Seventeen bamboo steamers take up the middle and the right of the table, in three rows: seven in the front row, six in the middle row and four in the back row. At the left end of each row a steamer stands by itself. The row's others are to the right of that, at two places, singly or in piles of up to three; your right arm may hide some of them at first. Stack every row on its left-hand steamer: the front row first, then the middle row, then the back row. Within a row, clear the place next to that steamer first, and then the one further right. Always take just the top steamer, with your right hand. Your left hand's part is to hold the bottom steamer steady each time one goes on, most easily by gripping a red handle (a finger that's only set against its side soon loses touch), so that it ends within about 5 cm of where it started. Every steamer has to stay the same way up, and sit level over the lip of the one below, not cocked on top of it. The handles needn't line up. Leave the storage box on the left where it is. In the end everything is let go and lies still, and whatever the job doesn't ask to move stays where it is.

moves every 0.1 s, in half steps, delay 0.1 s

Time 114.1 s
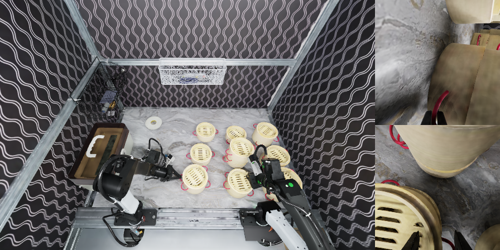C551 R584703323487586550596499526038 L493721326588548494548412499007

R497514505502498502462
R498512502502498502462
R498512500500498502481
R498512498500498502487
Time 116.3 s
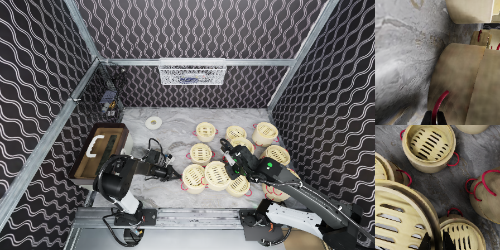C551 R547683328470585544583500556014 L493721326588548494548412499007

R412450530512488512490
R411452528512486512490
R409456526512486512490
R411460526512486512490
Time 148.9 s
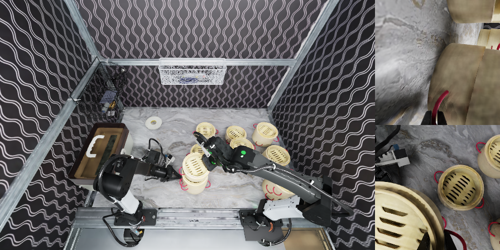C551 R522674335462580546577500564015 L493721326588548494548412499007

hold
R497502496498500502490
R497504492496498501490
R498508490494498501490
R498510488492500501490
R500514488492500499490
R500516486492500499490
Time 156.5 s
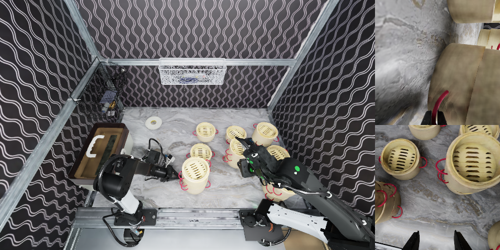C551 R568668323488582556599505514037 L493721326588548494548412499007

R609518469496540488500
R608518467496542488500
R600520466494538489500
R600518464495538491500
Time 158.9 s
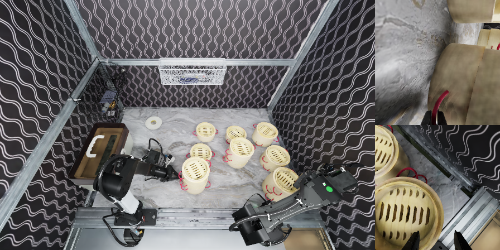C551 R631677302540584536568499427037 L493721326588548494548412499007

R507518503
R505518503501502504500
R502518502
R502512502
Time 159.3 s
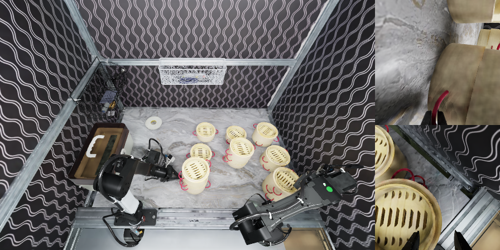C551 R632680302540585535568499426037 L493721326588548494548412499007

R500508500
R498506500
R496506501
R496506501
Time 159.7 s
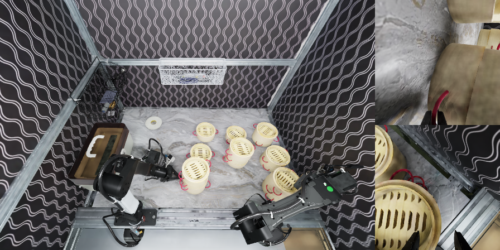C551 R633680302540585535567499426037 L493721326588548494548412499007

R496506499
R496506499
R496506499
R496506499
R496506499
R496506499
R496506501
R496506501
R496506499
R496506499
R496506499
R496506499
R496506499
R496506501
R496506501
R496506499
R496506499
R496506499
R496506499
R496506499
R501524504
R505540507
R507550509
R510546511
R513534508
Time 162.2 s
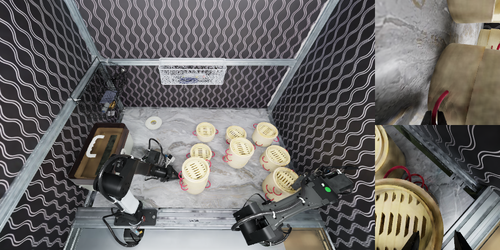C551 R633688303537586535568501427037 L493721326588548494548412499007

R513528506501504496500
R511520506501504496500
R509518505
R507512503
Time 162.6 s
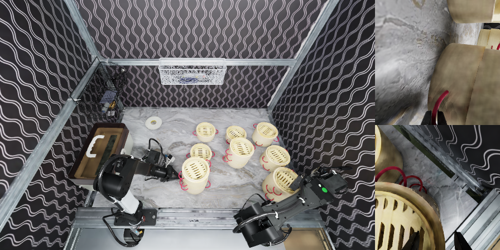C551 R635692304538586536568501426037 L493721326588548494548412499007

R504510501
R502506500500502498462
R500506498500502500462
R498504498500502500481
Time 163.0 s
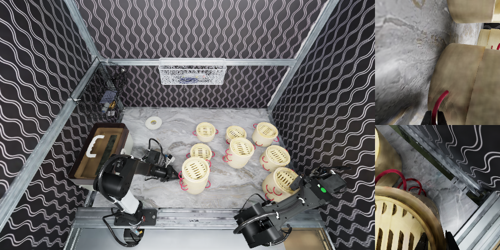C551 R636692305539585536568500426015 L493721326588548494548412499007

R495506497500502500486
R496504499500502500486
R497504496500502500486
R498490498
R498478498502502498490
R490454502501498496490
R483430505503494493490
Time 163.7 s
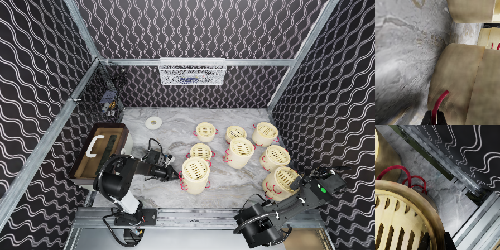C551 R635691305539585536567500426015 L493721326588548494548412499007

R457426513503482493490
R432440517504472497490
R429464513500472502490
R419470513501470504490
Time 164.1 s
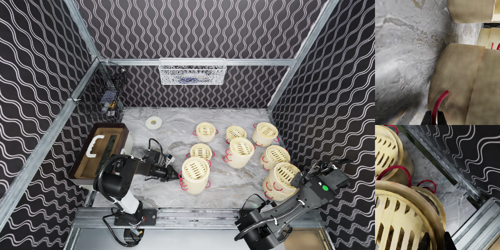C551 R631682307539583541574498433015 L493721326588548494548412499007

R414468517503468504490
R416470517503470504490
R417468511502474502490
R420468506502476502490
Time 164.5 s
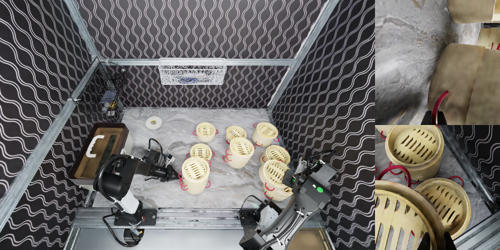C551 R617678312527583549588499453015 L493721326588548494548412499007

R426468505502480502490
R430466503502484502490
R434466502502488502490
R442468503504494499490
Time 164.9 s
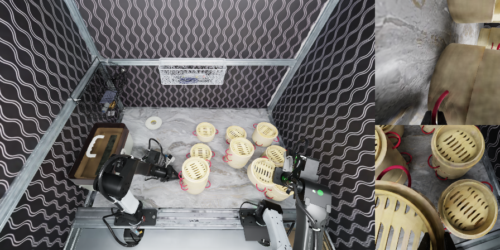C551 R601674316513583555597500477015 L493721326588548494548412499007

R450468504504498499490
R453470509504500499490
R457466513506502499490
R454464515506498499490
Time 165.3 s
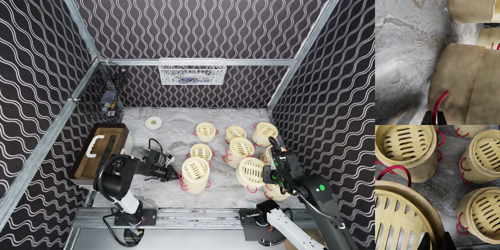C551 R588671317503583555600500494015 L493721326588548494548412499007

R450462518508494501490
R448462518508492501490
R445462521510488500490
R439460522510484500490
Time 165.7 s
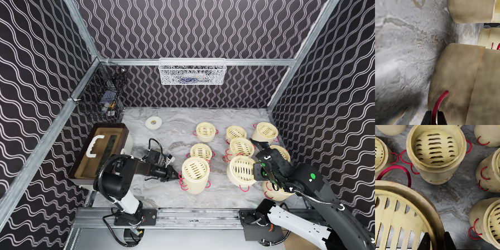C551 R576667320497584555600500506015 L493721326588548494548412499007

R437460524510482502490
R429456527511478504490
R426454530513476506490
R419454529513472508490
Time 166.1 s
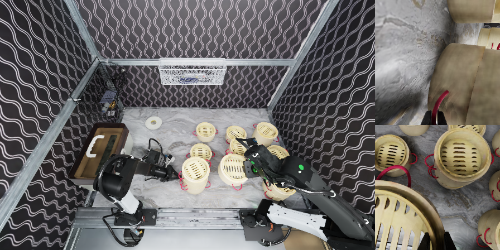C551 R565664323491584554598499518015 L493721326588548494548412499007

R413454526511470508490
R409456524509468509490
R406452523509466509490
R406454521508466511490
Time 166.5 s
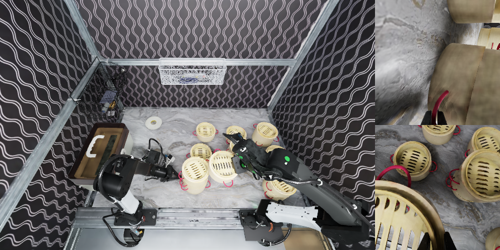C551 R552661327482583553594499534015 L493721326588548494548412499007

R406454519507464509490
R404456519507464509490
R401458517507464509490
R403460517508464511490
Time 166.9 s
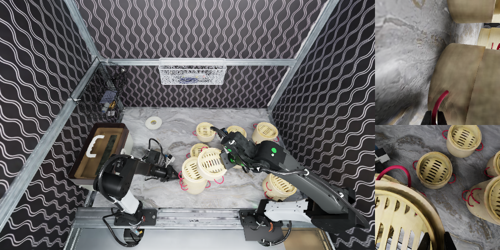C551 R537657330473583549587499549015 L493721326588548494548412499007

R415464513506468511490
R429480511505474509490
R443494509505478507490
R454502505505482507490
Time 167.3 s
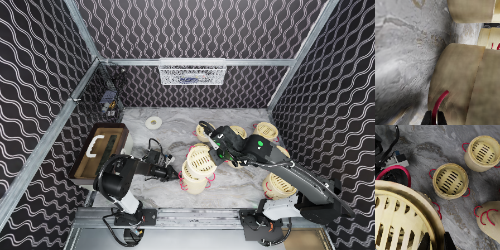C551 R527657332466583545580500560015 L493721326588548494548412499007

R466506505503488506490
R476512502503494504490
R482514501
R486514500
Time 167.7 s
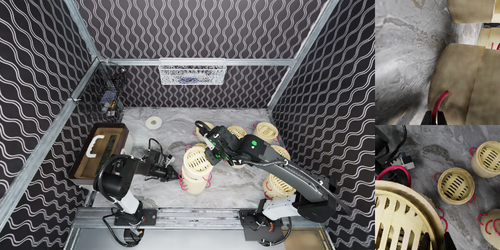C551 R524659333464582544578500563015 L493721326588548494548412499007

R488510502501498504490
R488508502
R488506502
R490506504502498502490
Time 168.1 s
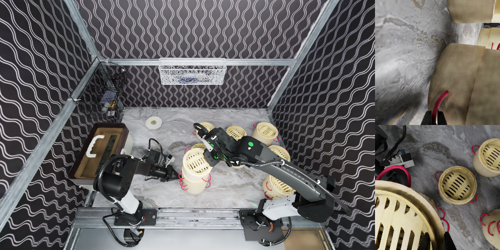C551 R523662333465583543577500563015 L493721326588548494548412499007

R492504503
R492502503
R492502501
R492500501
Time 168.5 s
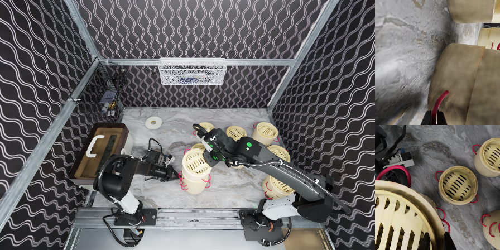C551 R523663333465583543577500564015 L493721326588548494548412499007

R492498501
R494498501
R494498501
R494498499
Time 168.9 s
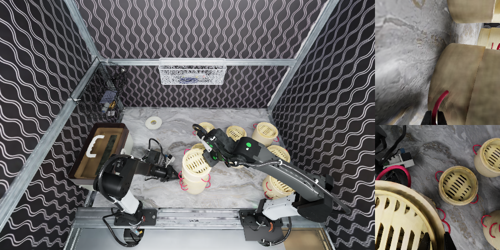C551 R523663333465583543577500564015 L493721326588548494548412499007

R494496499
R494496501
R494496501
R494496499
R494496499
R494496499
R494498499
R494496499
R494498499
R494498499
R496498499
R496498499
R496498499
R496496499
R496496499
R496496499
R496498499
R496496499
R496498499
R498498498
R497500496
R497504494498500500490
R497506494
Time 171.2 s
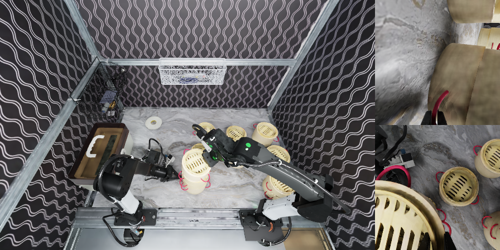C551 R522664333464583543577500564015 L493721326588548494548412499007

R497508492498500498490
R497510492
R497512492497500496490
R499514494
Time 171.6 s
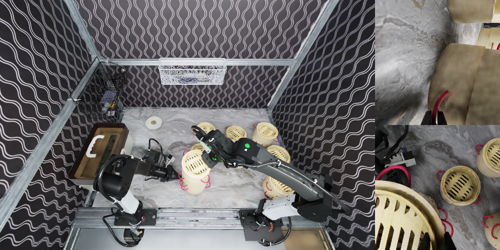C551 R522664332464583542576499565015 L493721326588548494548412499007

R502514498497502496490
R502514498
R500512500497504496490
R500512500
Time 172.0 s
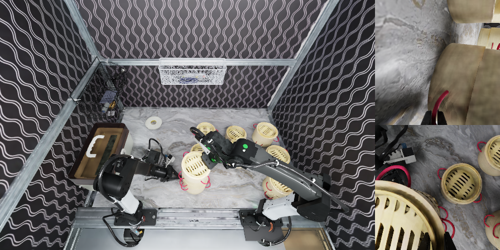C551 R522666332466584541576499565015 L493721326588548494548412499007

R500512500497504496490
R502510500
R502512500497504496490
R502510500
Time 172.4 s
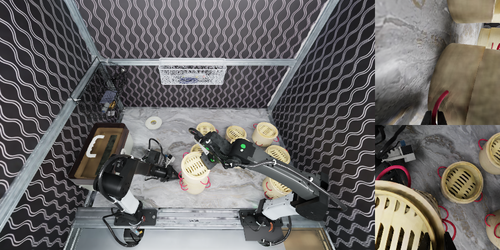C551 R521668332467585540576499565015 L493721326588548494548412499007

R502508500
R504504499
R504502499
R504502499
R504502499
R504502499
R504502499
R504502499
